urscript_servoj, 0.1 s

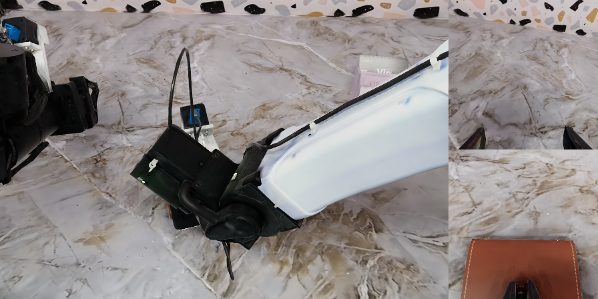R joints 69 107 55 -5 33 41, 236 41 35, 68 22 -70, 31 -95 0, 9. L joints -16 67 18 25 -13 -16, 332 239 124, 92 -5 -39, 2 -98 17, 64. Camera -120 -14 517, 67 4 -74, 5 -100 -1
servoj([1.2052, 1.8698, 0.9545, -0.0892, 0.5673, 0.7077]) # right
rq_move(230) # right
servoj([-0.2868, 1.1728, 0.3136, 0.4360, -0.2312, -0.2854]) # left
rq_move(74) # left

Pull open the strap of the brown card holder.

servoj([1.0798, 1.7605, 0.7810, 0.0923, 0.3405, 0.3833]) # right
rq_move(235) # right
servoj([-0.4173, 1.2146, 0.4976, -0.0051, -0.1085, -0.6244]) # left
rq_move(135) # left
